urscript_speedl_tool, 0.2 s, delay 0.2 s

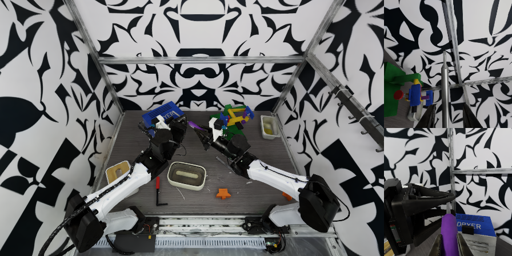R 26 548 432, -80 -16 57, 58 4 82, 19. L -32 533 472, 35 0 94, 16 -99 -6, 33. Camera 894, 0 78 62, 100 0 0

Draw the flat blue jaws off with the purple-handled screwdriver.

speedl(in_tool([0.000, 0.000, 0.000, 0.00, 0.00, 0.00]), a=5) # right
rq_move(255) # right
speedl(in_tool([0.000, -0.002, -0.014, 0.02, 0.01, 0.02]), a=5) # left
rq_move(164) # left
